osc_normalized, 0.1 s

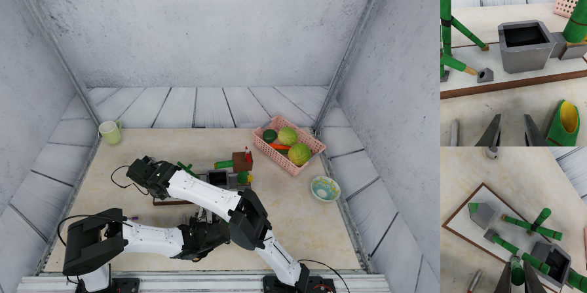R 322 110 171, 63 1 -77, 55 -71 44, 13. L 239 -19 76, 86 -9 -51, -12 -99 -2, 25. Camera -127 -64 881, 65 0 -76, -1 -100 0

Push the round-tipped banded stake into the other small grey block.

[-0.002, 0.002, 0.001, 0.000, 0.000, 0.000, 1.00, 0.000, 0.000, 0.000, 0.000, 0.000, 0.000, 0.44]
